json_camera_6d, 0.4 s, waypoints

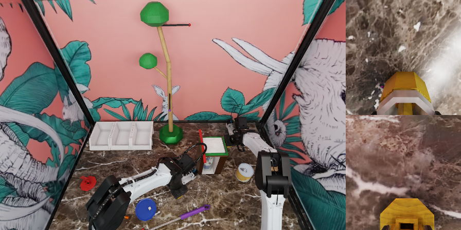R 336 156 1027, -5 25 97, 99 -10 7, 29. L 23 356 814, 12 64 76, 52 61 -60, 45. Camera 882, -1 -70 -71
{"right": {"position": [0.336, 0.156, 1.027], "rotation": [-0.115, -0.962, 0.248, 0.992, -0.100, 0.073], "gripper": 0.029}, "left": {"position": [0.023, 0.356, 0.814], "rotation": [0.843, -0.469, 0.263, 0.524, 0.606, -0.598], "gripper": 0.045}}

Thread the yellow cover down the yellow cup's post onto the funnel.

{"right": {"position": [0.337, 0.156, 1.028], "rotation": [-0.103, -0.962, 0.254, 0.994, -0.090, 0.063], "gripper": 0.000}, "left": {"position": [0.020, 0.322, 0.777], "rotation": [0.846, -0.475, 0.243, 0.516, 0.612, -0.600], "gripper": 0.000}}
